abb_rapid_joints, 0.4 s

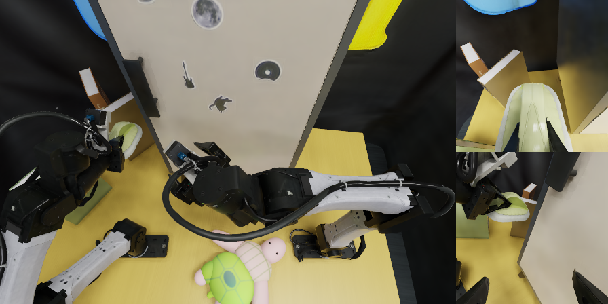R joints 94 85 95 -37 48 3, 95 93 400, 69 66 -30, 72 -63 28, 82. L joints -24 35 70 -60 -19 1, 189 290 359, 91 -4 -40, -11 -98 -15, 20. Camera -165 -6 834, 55 2 -84, 0 -100 -2
T_ROB_R: MoveAbsJ [93.7,84.9,94.9,-36.8,47.6,3.0], vmax, fine, tool0;
T_ROB_R: g_MoveTo 81.8;
T_ROB_L: MoveAbsJ [-24.0,35.2,69.7,-60.3,-19.2,1.0], vmax, fine, tool0;
T_ROB_L: g_MoveTo 20.4;

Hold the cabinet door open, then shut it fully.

T_ROB_R: MoveAbsJ [95.0,99.8,112.4,-27.7,68.2,5.3], vmax, fine, tool0;
T_ROB_R: g_MoveTo 81.6;
T_ROB_L: MoveAbsJ [-26.1,35.3,69.8,-60.6,-20.7,0.2], vmax, fine, tool0;
T_ROB_L: g_MoveTo 0.0;
